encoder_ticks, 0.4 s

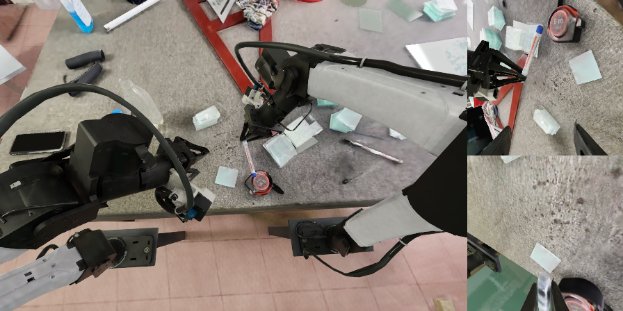R joints 27 103 78 -59 -31 21, 271 -63 105, -15 50 -85, 9 -85 -52, 12. L joints -50 58 45 -32 8 86, 182 53 175, 36 -63 -69, -51 48 -71, 56. Camera 45 -8 557, 36 -4 -93, -5 -100 2
2356,3217,2932,1376,1700,2290,12,1485,2709,2561,1689,2135,3023,56

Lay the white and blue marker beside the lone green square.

2379,3233,2981,1366,1670,2248,0,1457,2819,2566,1808,2227,3219,56
